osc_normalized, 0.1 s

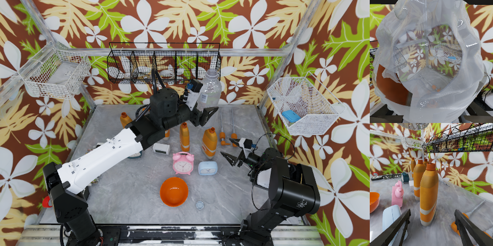R 344 -262 141, 58 81 -3, 81 -58 3, 84. L 369 -141 403, 57 -82 -12, -82 -57 0, 73. Camera -44 -58 800, 63 0 -78, 0 -100 0

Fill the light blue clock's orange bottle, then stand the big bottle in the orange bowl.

[0.001, 0.001, -0.003, -0.001, -0.003, -0.004, -0.81, 0.002, -0.001, -0.005, 0.000, 0.000, 0.000, -0.29]
